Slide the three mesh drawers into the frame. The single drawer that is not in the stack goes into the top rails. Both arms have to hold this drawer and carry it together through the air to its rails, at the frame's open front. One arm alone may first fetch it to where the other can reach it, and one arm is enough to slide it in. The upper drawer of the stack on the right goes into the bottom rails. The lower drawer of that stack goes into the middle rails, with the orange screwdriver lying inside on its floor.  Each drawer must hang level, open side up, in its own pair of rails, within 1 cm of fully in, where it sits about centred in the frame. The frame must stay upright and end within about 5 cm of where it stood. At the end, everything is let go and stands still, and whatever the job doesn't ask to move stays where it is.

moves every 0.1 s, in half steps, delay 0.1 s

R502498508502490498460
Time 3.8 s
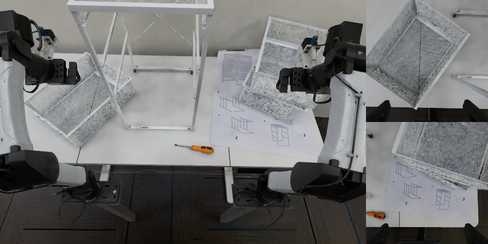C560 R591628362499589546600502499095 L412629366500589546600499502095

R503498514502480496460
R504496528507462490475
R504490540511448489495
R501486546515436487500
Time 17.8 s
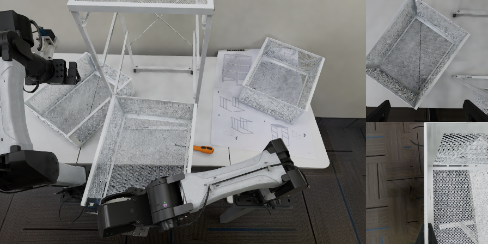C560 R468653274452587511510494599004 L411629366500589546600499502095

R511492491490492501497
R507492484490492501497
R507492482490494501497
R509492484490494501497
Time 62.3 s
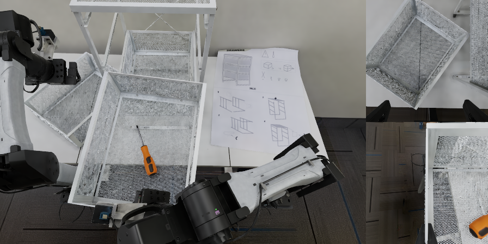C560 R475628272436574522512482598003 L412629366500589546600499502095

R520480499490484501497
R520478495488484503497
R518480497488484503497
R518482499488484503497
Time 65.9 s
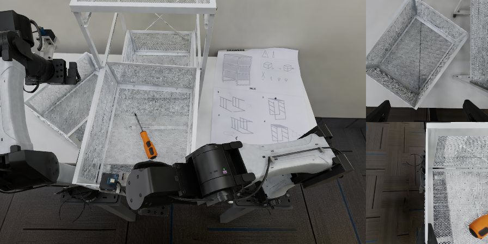C560 R477625282435575514506487599003 L412629366500589546600499502095

R506488504496492506497
R508486502494490506497
R508486502494492506497
R510486505494492506497
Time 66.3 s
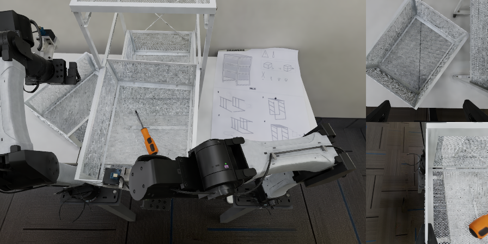C560 R477625285435574513505487599003 L412629366500589546600499502095

R508486502494492506497
R504486498494492506497
R502486494494494506497
R500488492494496506497
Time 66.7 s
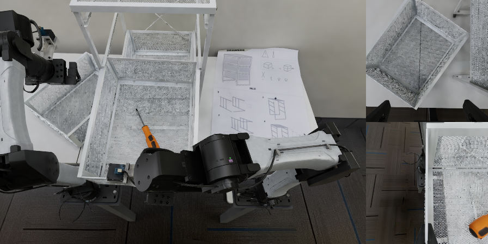C560 R479625287434574512504487599003 L412629366500589546600499502095

R501488490494496506497
R500488492494496506497
R498488492496496506497
R498490492496496506497
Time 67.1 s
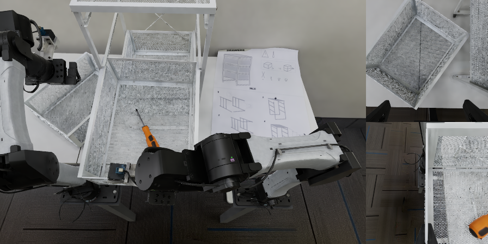C560 R479625287434574511503488599003 L412629366500589546600499502095

R496492494
R494494496
R492494496
R492496496
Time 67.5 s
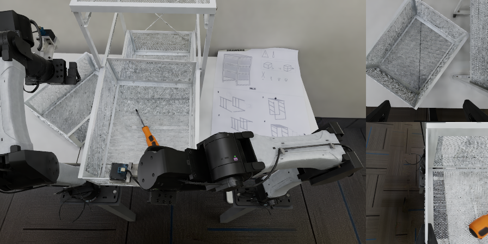C560 R480624286433574510502488599003 L412629366500589546600499502095

R499486522494498502497
R507478550490498499497
R511474557490498497497
R511470563490498497497
R508474575492500498497
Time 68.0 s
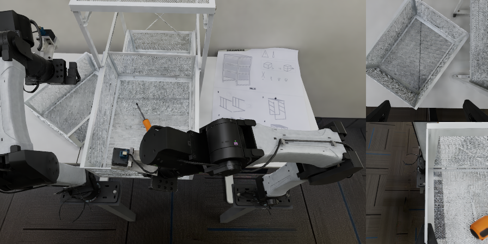C560 R480622293433574507501492600003 L412629366500589546600499502095

R506480578492502500497
R501486584494502500497
R497490590
R492494600496504498497
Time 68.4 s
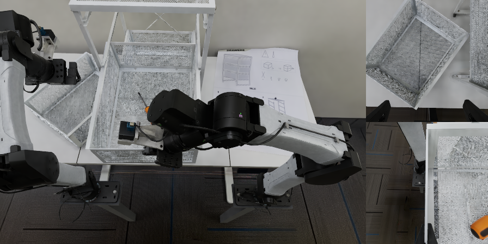C560 R482619304433574502498496600003 L412629366500589546600499502095

R488498573496506498497
R488500571
R492502570
R492502578
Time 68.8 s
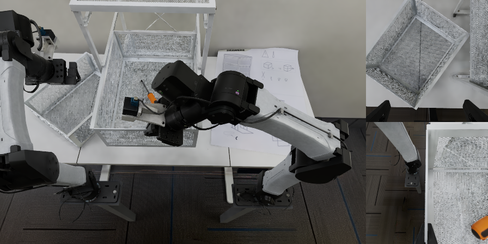C560 R482618316433574502500497600003 L412629366500589546600499502095

R490504572
R491504560
R491506552496502498497
R491506546
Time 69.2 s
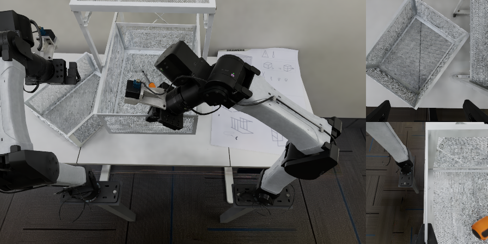C560 R482617325433574502500497600003 L412629366500589546600499502095

R492506540
R490506534
R490506532
R490506530
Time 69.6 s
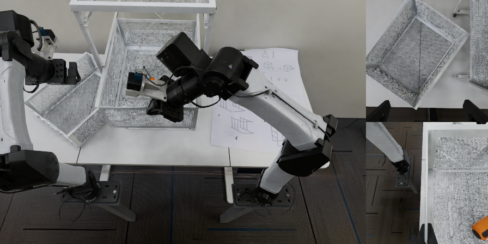C560 R482617330433574502500497600003 L412629366500589546600499502095

R490506532
R491506526
R491506520
R491506514
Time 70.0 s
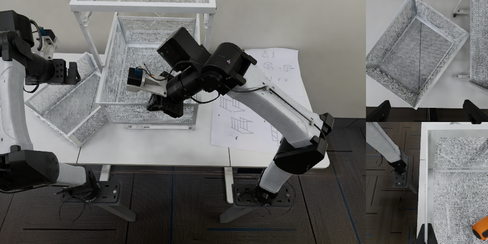C560 R482617333433574502500497600003 L412629366500589546600499502095

R491506512
R491506512
R491506512
R494506508
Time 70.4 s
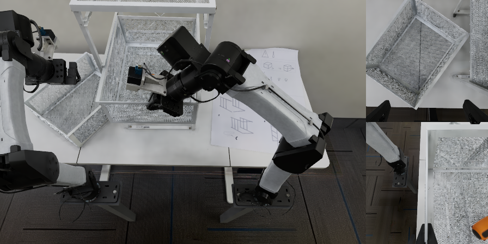C560 R482617334433574502500497600003 L412629366500589546600499502095

R496506502
R498506498
R498506498
R498506496
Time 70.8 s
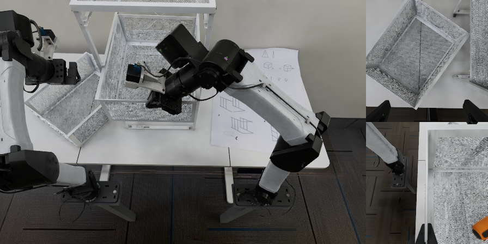C560 R481617335433574502501497600003 L412629366500589546600499502095

R500506496
R500506496
R500506496
R500506496496498498527
R500506496496498498527
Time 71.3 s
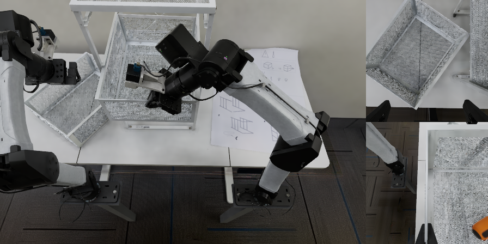C560 R481617335433574503501497600003 L412629366500589546600499502095

R502512492492500496519
R513540483483502485500
R517546479481502483500
R517544479481500483500
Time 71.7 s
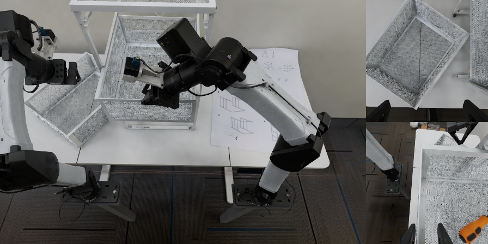C560 R479612338428569507501490600029 L412629366500589546600499502095

R517514479483502485500
R515476483486502491500
R515436479492510504500
R524414471495518510500
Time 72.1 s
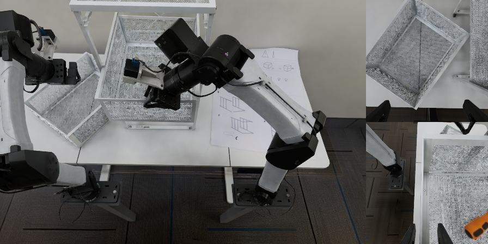C560 R480612337431572505502495600029 L412629366500589546600499502095

R536434456495530514500
R537456448497540516500
R535490446499550516500
R525484455505558524500
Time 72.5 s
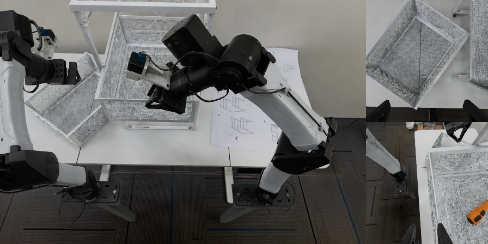C560 R485605328429570511513498599029 L412629366500589546600499502095

R510492468510564529500
R501508480511568527500
R492532500509568523500
R487544515509568523500
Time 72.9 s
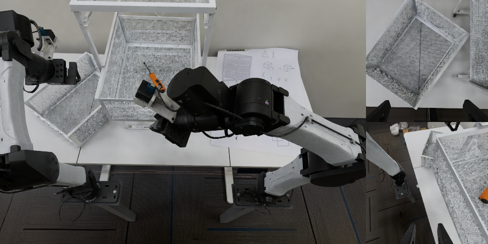C560 R487610317430566528534496594029 L412629366500589546600499502095

R489534525509560523500
R484526541507550522500
R475516557507540522500
R475514559507532520500
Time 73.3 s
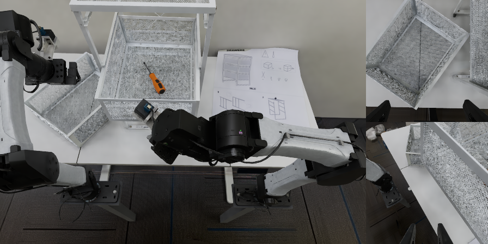C560 R485622318438564545555494583029 L412629366500589546600499502095

R480502573503522514500
R485486585499514512500
R489480594499508510500
R489478584502498508500
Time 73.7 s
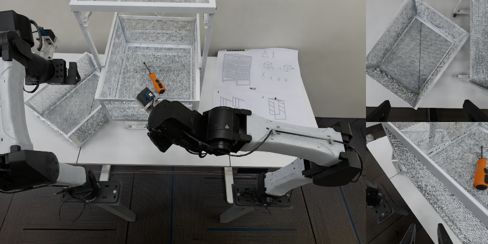C560 R484625329441562552565498576029 L412629366500589546600499502095

R486476577506494506500
R487476583508496506500
R485476587508496506500
R485474587508496506500
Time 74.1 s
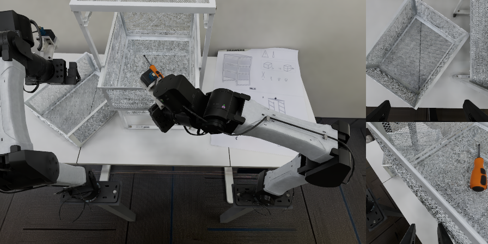C560 R484626342441563551565500576029 L412629366500589546600499502095

R486472577508496506500
R486472567510496507500
R487474553510496507500
R489474545510496507500
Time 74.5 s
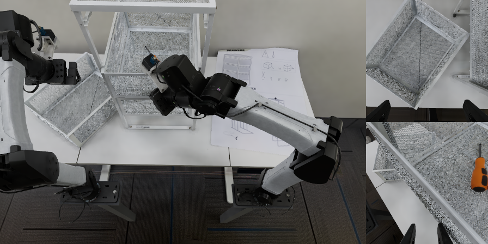C560 R483626353441563550565501576029 L412629366500589546600499502095

R490474539510498507500
R490472536510500507500
R490472532510500507500
R492472528510502507500
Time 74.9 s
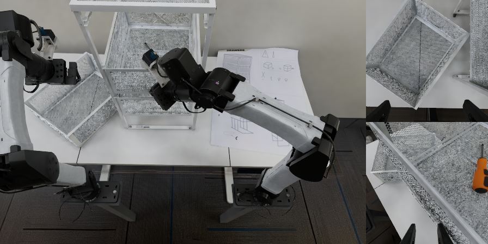C560 R483626356439563549563501577029 L412629366500589546600499502095

R494474528510504505500
R496474528512506505500
R497474510512506505500
R501474490512506505500
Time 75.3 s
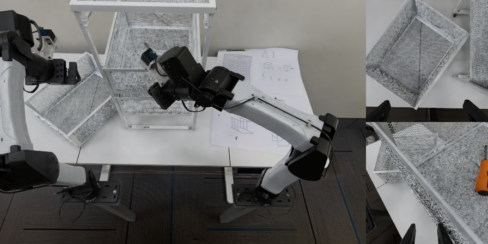C560 R482626356438563547562502578029 L412629366500589546600499502095

R499476476512506505500
R502476468510506505500
R506474464508506506500
R510472470508506506500
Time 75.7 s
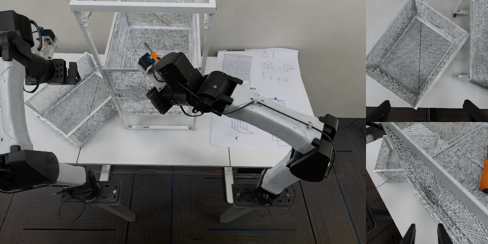C560 R481626353439563549562500578029 L412629366500589546600499502095

R511476477508508506500
R509480480506506504500
R509482482506506504500
R509482484506506504500
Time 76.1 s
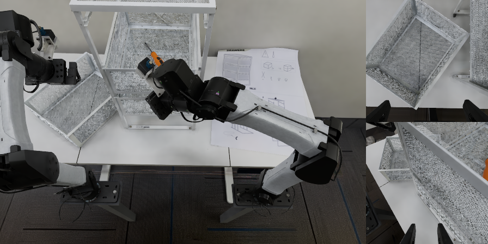C560 R481625349439561550563499578029 L412629366500589546600499502095

R511482483504506504500
R511480485504506504500
R511480491504506504500
R512482495504504504500
